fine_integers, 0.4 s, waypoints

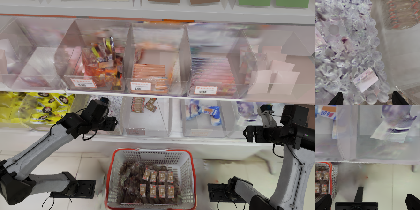R 200 -445 183, 45 0 -89, 2 -100 1, 95. L 282 219 92, 50 -22 -84, -19 -97 14, 63. Camera -104 -8 838, 55 -1 -83, 2 -100 2
20047,-44475,18338,30524,321,7281,9460,28157,21880,9231,28366,-2139,8010,6326

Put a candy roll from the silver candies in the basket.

20045,-44465,18339,30528,321,7282,9460,27939,22267,8611,28491,-1820,7913,6218
